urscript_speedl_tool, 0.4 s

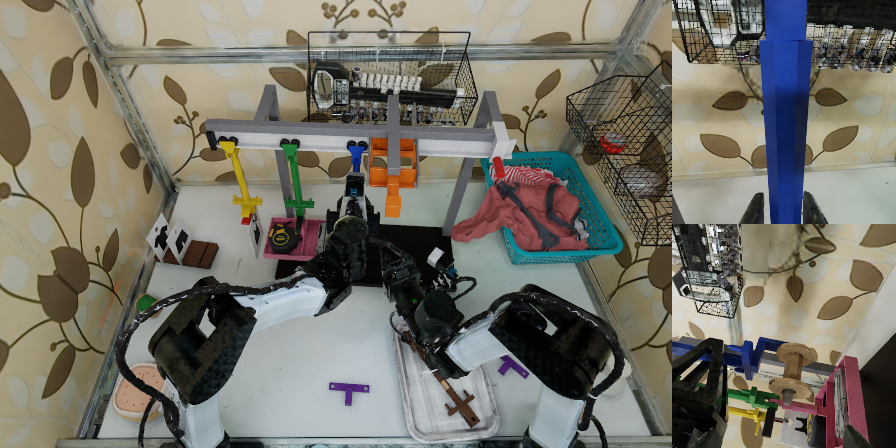R 89 694 476, -37 -12 92, 9 98 16, 68. L 27 605 567, 8 1 100, 100 1 -8, 21. Camera 881, -2 78 62, 100 2 0

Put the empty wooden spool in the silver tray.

speedl(in_tool([0.003, 0.008, 0.048, -0.08, -0.21, 0.32]), a=5) # right
rq_move(71) # right
speedl(in_tool([0.003, 0.000, 0.000, 0.01, 0.01, -0.01]), a=5) # left
rq_move(202) # left
